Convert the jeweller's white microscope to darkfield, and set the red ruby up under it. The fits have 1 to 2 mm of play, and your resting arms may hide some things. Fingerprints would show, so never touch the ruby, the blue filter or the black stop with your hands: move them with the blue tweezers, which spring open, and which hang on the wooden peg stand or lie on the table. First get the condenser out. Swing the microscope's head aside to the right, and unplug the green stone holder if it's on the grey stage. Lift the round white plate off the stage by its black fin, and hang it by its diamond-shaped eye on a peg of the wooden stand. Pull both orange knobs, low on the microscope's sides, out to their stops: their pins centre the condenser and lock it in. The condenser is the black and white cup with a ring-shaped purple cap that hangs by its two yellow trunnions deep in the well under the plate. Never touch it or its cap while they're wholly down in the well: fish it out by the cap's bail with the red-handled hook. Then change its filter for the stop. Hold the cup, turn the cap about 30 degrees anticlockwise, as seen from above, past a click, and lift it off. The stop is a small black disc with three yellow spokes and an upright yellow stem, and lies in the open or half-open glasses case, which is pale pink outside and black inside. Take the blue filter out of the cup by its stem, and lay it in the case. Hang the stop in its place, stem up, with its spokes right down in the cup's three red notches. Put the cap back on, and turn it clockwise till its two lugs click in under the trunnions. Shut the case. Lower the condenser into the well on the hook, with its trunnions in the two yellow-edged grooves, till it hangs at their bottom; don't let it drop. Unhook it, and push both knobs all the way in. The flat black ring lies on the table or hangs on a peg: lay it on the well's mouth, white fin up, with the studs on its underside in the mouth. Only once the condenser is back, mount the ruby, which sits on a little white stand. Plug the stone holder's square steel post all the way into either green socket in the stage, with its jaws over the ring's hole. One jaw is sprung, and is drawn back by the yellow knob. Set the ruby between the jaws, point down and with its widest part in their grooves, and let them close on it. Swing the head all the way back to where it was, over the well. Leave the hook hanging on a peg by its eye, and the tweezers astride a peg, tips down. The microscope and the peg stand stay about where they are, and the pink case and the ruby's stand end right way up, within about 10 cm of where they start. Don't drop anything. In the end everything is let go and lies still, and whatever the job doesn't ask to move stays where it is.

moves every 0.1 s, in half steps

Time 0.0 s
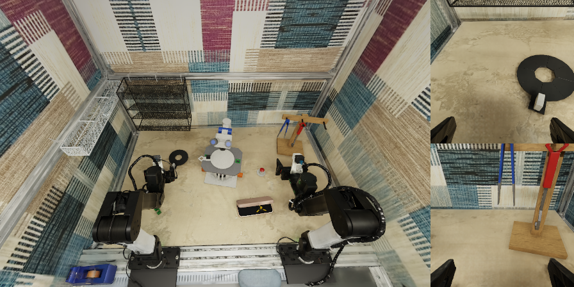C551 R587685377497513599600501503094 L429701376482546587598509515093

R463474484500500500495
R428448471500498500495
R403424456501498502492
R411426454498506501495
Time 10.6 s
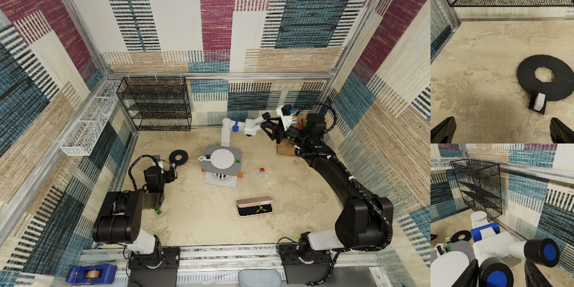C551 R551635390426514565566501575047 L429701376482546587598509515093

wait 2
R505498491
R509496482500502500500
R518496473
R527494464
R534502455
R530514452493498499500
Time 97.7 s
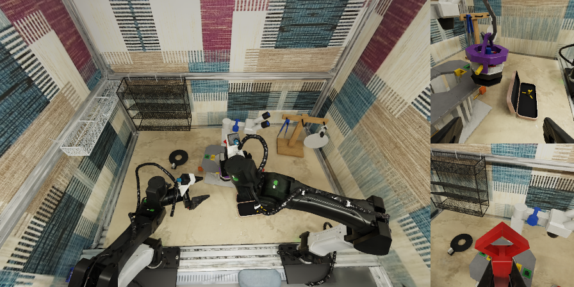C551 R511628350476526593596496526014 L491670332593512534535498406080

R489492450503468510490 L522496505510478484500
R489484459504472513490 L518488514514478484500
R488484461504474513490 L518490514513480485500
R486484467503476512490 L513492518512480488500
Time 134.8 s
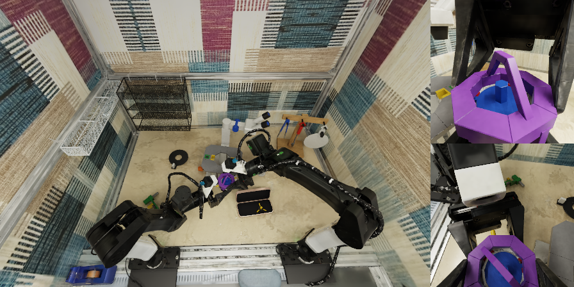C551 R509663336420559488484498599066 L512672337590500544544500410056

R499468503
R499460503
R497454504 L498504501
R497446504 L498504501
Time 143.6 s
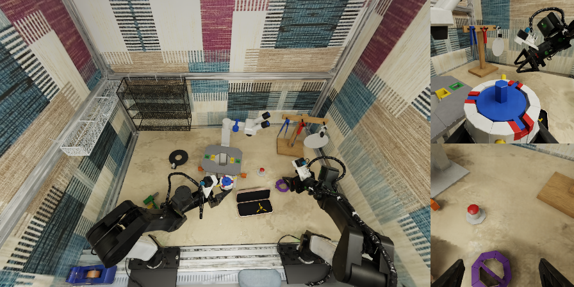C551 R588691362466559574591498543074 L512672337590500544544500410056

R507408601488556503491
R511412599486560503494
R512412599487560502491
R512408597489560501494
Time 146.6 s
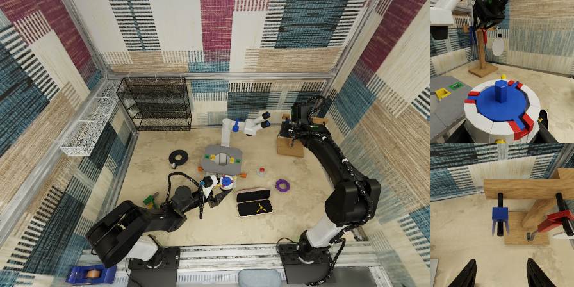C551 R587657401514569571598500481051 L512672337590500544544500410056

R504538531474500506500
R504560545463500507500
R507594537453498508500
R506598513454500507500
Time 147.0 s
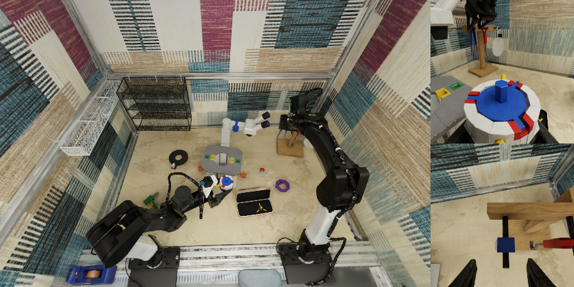C551 R587658410512575565598500481051 L512672337590500544544500410056

R504588503459498507500
R503570501465498506500
R501556506472500507500
R505560506474500506500
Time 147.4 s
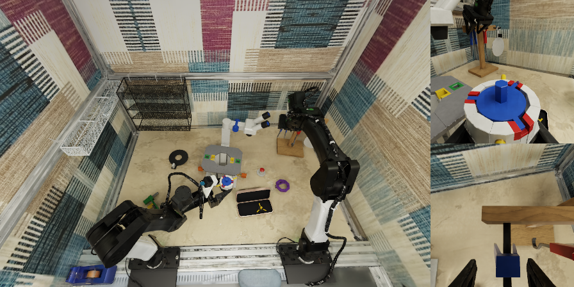C551 R587662412511581557598500482051 L512672337590500544544500410056

R504564503476500505500
R504562505479500503500
R504556503481500502500
R504552505484500503500
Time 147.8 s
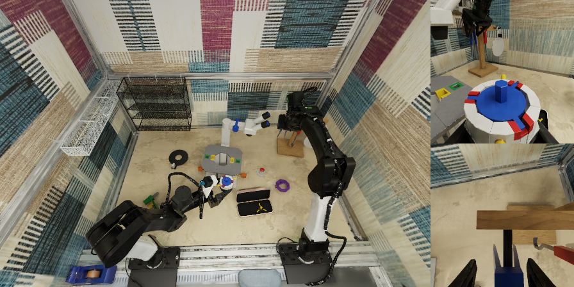C551 R587665413510584554598500482051 L512672337590500544544500410056

R506550508486500503500
R505552511486500503500
R504552509486500503500
R504550505486500503500
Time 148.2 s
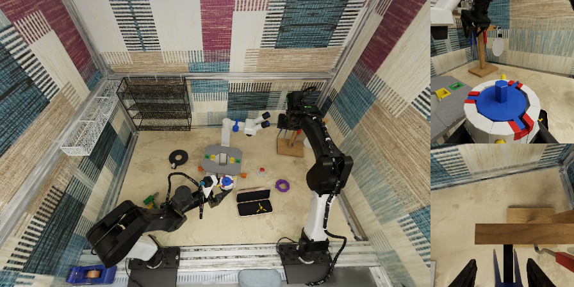C551 R588666415510584554598500481051 L512672337590500544544500410056

R504548498486500503500
R504544498486500503491
R504542498487500502491
R504544498487500502482
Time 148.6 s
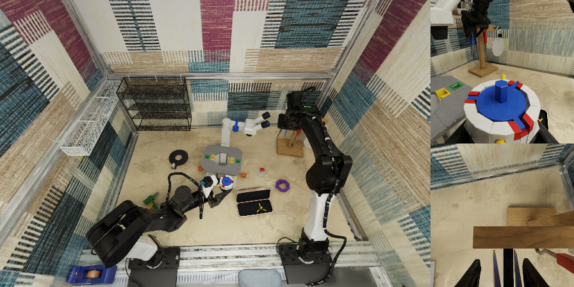C551 R588667416510584553598500481040 L512672337590500544544500410056

R503542496487500502482
R502532495490500503486
R500518496494500501495
R497516495
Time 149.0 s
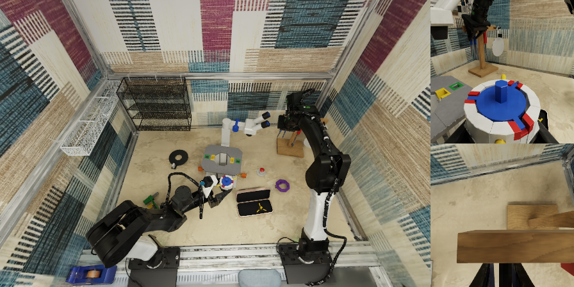C551 R588670416509586551598501481024 L512672337590500544544500410056

R499516494
R499514494
R499514494
R499514494
R497514495
R499514494
R500514496
R500514496
R500512496
R500508496
R498504496
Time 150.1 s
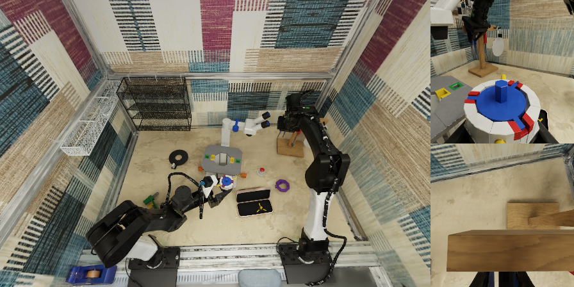C551 R588671415509586549598500481024 L512672337590500544544500410056

hold
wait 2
R500482500
R500464500
R501446502
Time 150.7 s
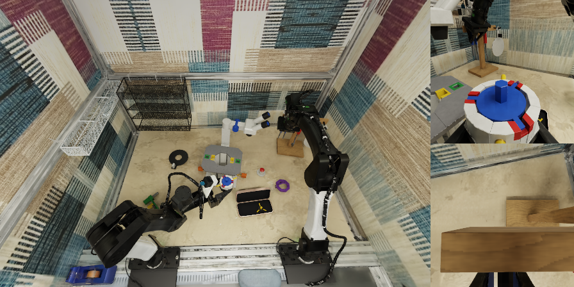C551 R588672414510588546598499481024 L512672337590500544544500410056

R500428504
R499416498509500500500
R496406491514500502500
R494412470516500501500
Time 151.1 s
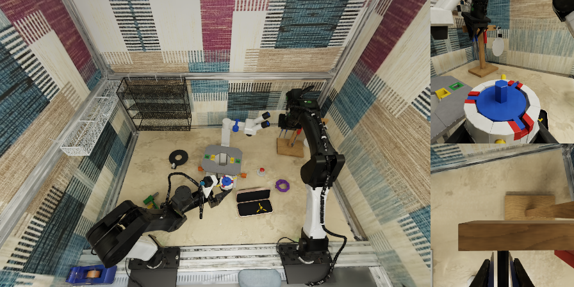C551 R589668413510591541598498481024 L512672337590500544544500410056

R491418458516500501500
R484408441521498501500
R477380435530496501500
R483378460537496502500
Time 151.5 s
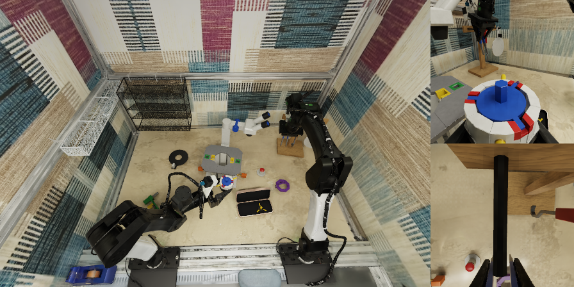C551 R587668400509593534598496483024 L512672337590500544544500410056

R476378469538492501500
R472390469535490503500
R468404467530488503500
R456404459530482503500
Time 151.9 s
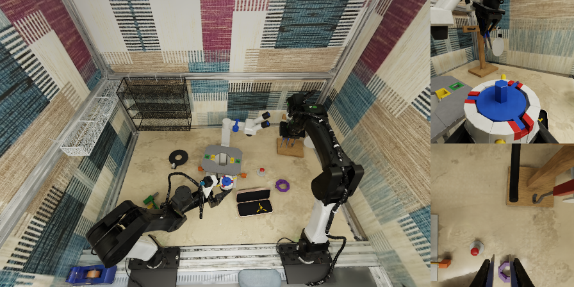C551 R583662392507593537599497487024 L512672337590500544544500410056

R447402455533476504500
R441406451531472505500
R433408455531470505500
R432412460532468507500
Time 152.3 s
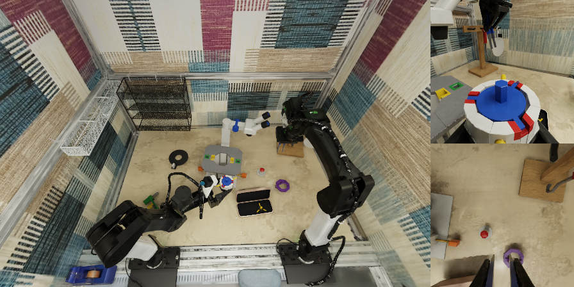C551 R574657382502592539600498500024 L512672337590500544544500410056

R428420457529468506500
R447428473529476506500
R444426472530476507500
R441426466529474508500
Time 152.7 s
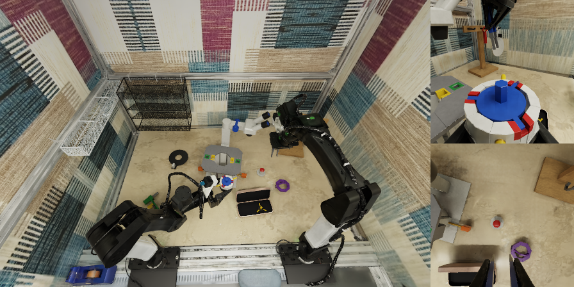C551 R565655374496592540599498513024 L512672337590500544544500410056

R431424458529470510500
R445424469529474510500
R439430465528472511500
R434436461525470510500
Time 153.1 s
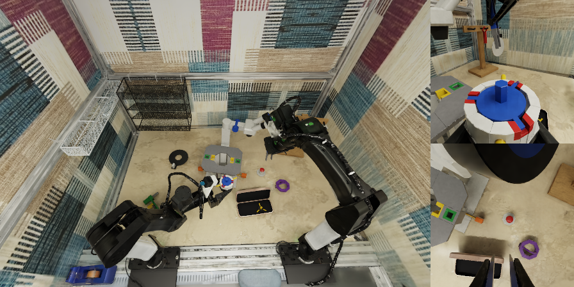C551 R556653367490591541597499526024 L512672337590500544544500410056

R428436453525468510500
R446432466525476510500
R449428465526476512500
R445430460524476513500
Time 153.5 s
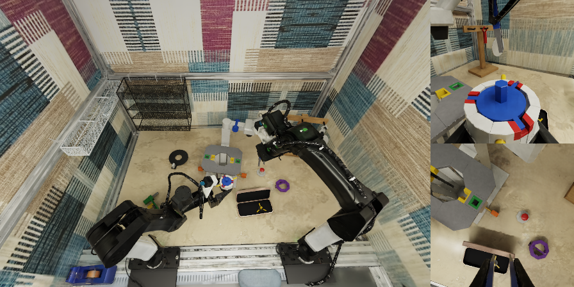C551 R546652360484590540592499539024 L512672337590500544544500410056

R436430451524472513500
R449430460524476513500
R453430463523478515500
R448430461523478515500
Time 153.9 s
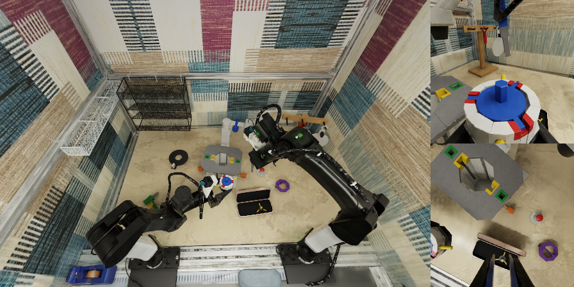C551 R537650352479590537586499552024 L512672337590500544544500410056

R436426451523474515500
R448426463524478517500
R451422468525482519500
R448420467525480519500
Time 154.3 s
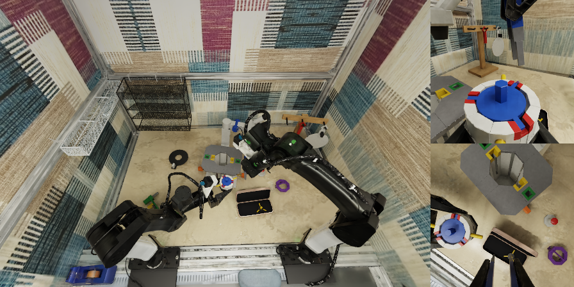C551 R528650343474591533578499563024 L512672337590500544544500410056

R445418465524480522500
R438422468524478522500
R444434481521480521500
R449438491520484519500
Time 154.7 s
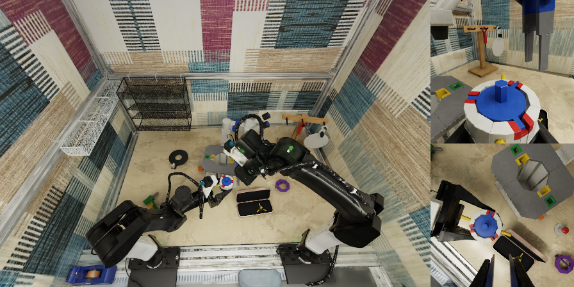C551 R520647335469590532569499572024 L512672337590500544544500410056

R452448506518486518500
R453452514519486520500
R457452517519486522500
R456448515520486523500
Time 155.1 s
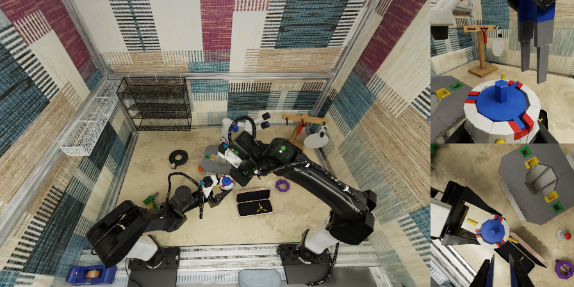C551 R517649336468590530565497576024 L512672337590500544544500410056

R456448515519488524500
R455454513518488523500
R456454515516488523500
R455454513516488523500
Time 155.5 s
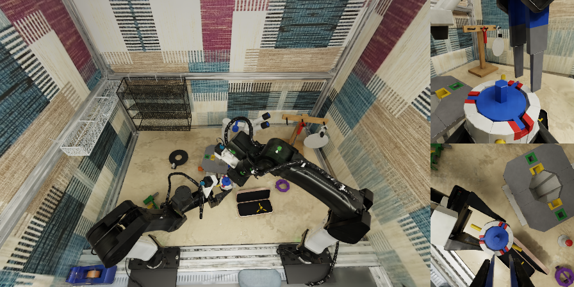C551 R514649336466589530562497579024 L512672337590500545545500410056

R460452513516490523500
R466452512515492522500
R469450510515494522500
R473450509515494522500
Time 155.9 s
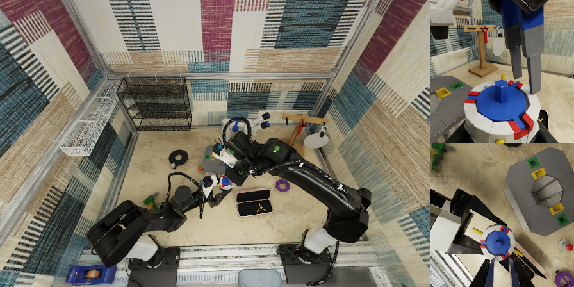C551 R513650337465589530560497580024 L512672337589500545545500411056

R473450509514494520500
R473450509514494520500
R477452507514496520500
R482456509511498517500
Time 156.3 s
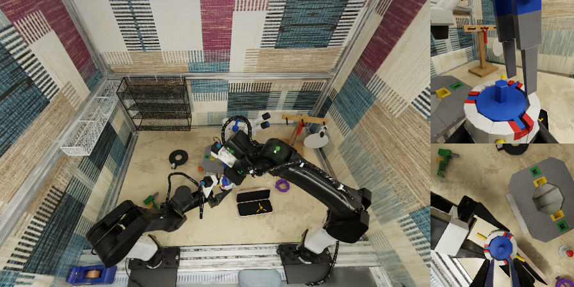C551 R510648337461587531559497581024 L512672337589500545545500411056

R489464505509500514500
R497472504507500510500
R503484501504502505500
R505490497
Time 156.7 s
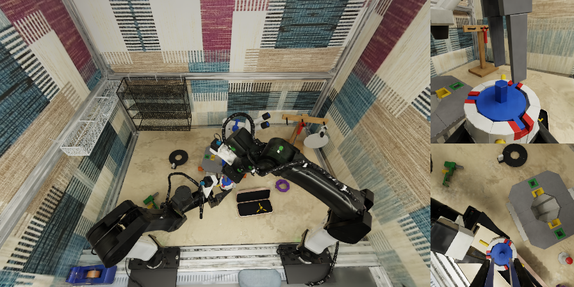C551 R509644338457584534558497581024 L512672337589500545545500411056

R505496497
R504500498
R504500500
R504500500
R504500500
R504500500
R504502500
R504502500
R504502500
hold
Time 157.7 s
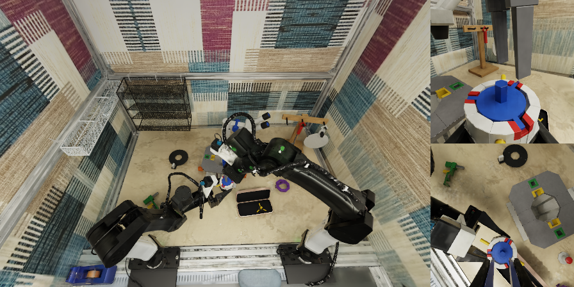C551 R509644337457583534558497581024 L512672337589500545545500411056

hold
hold
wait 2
R499504503503500505500
R499506503505498511500
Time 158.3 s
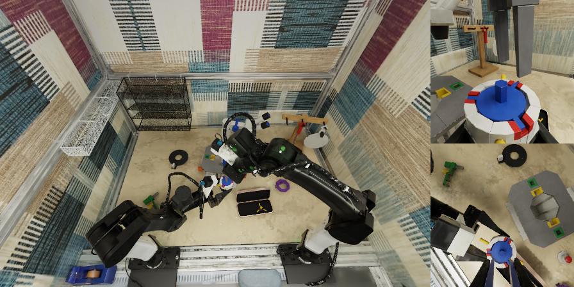C551 R510644337456583534559497581024 L512672337589500545545500411056

R497512504509498514500
R492514506511498517500
R484510508509498514500
R481506511505498511500
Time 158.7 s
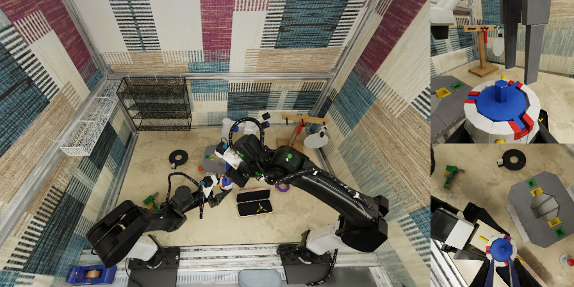C551 R511645336452579537559498581024 L512672337589500545545500411056

R479506512504498507500
R485516510
R487522506
R491524504
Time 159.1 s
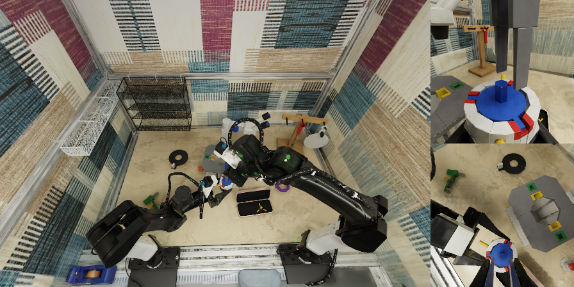C551 R510646337451578538559498581024 L512672337589500545545500411056

R491522504
R491520504
R491516504
R489512505
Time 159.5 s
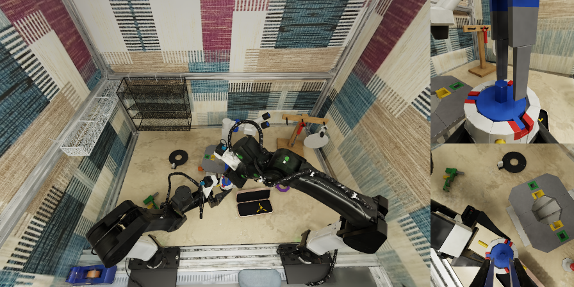C551 R510647337451578538559498581024 L512672337589500545545500411056

R491510504502496504491
R491510504501496502491
R493510504501496502494
R491510504
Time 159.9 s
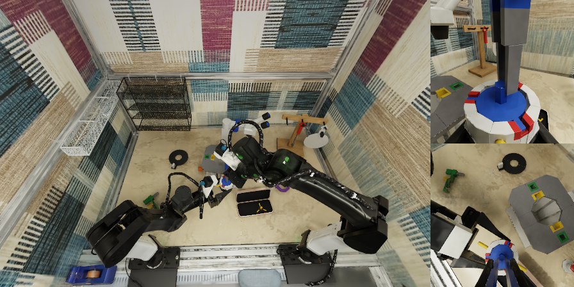C551 R510648337450578538559498581017 L512672337589500545545500411056

R493508504
R495506504
R497504504
R496504502
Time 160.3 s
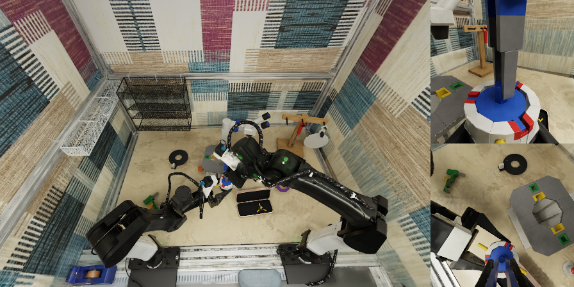C551 R509648337449577538558498582017 L512672337589500545545500411056

R498504501
hold
hold
hold
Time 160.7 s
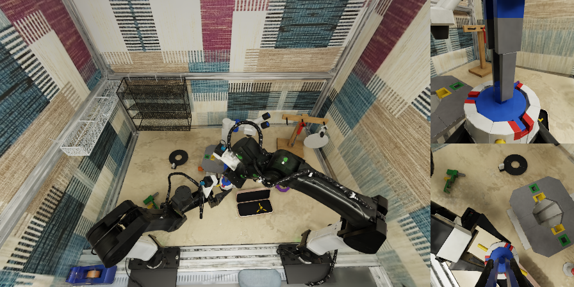C551 R509648338449577538558498582017 L512672337589500545545500411056

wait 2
R500490500
R500480500
R500470500
R500462500
R502464499
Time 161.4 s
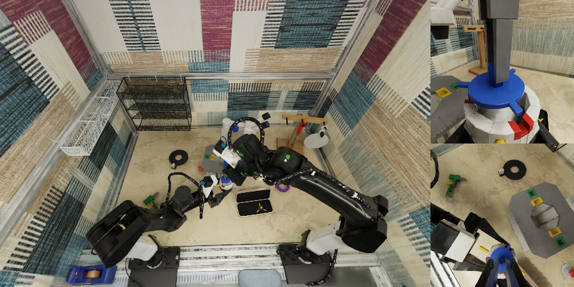C551 R508644338448576539558498582017 L512672337589500545545500411056

R504470498
R505486496
R506496495496500495500
R506504495496500495500
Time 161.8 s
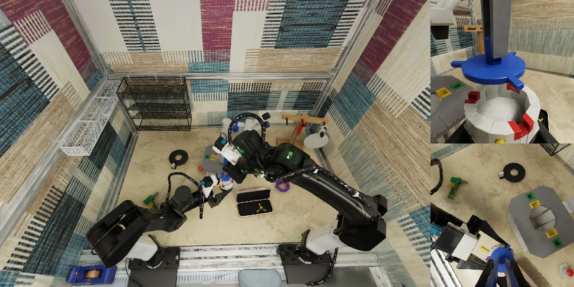C551 R508641338448576539558498582017 L512672337589500545545500411056

R505502496
R505502497
R505502497
hold
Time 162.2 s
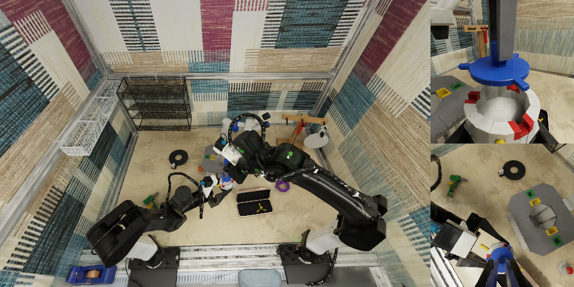C551 R509641338449577538558498582017 L512672337589500545545500411056

hold
hold
hold
hold
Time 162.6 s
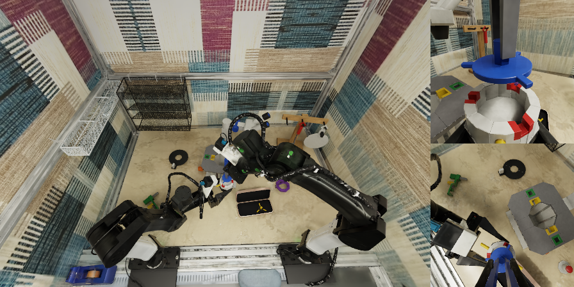C551 R509641338449577538558498582017 L512672337589500545545500411056

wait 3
R520490481
R542484462501502502500
R560478449501504502500
R574474437502506504500
R578476431502506504500
